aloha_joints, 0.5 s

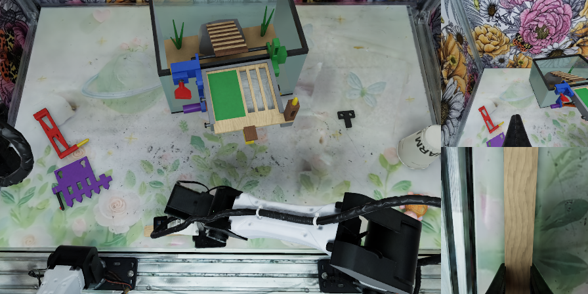R joints 72 108 66 -37 -5 -21, 102 58 14, -2 23 -97, 100 7 0, 25. L joints -2 43 86 -62 -2 -1, 197 304 428, 94 0 -33, 0 -100 1, 0. Camera -1 3 844, 34 2 -94, 1 -100 -2
[-0.032, 0.756, 1.501, -1.080, -0.033, -0.020, 0.00, 1.252, 1.878, 1.155, -0.638, -0.090, -0.373, 0.27]

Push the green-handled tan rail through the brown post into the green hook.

[-0.032, 0.756, 1.501, -1.080, -0.033, -0.020, 0.00, 1.249, 1.804, 1.272, -0.830, -0.088, -0.377, 0.00]
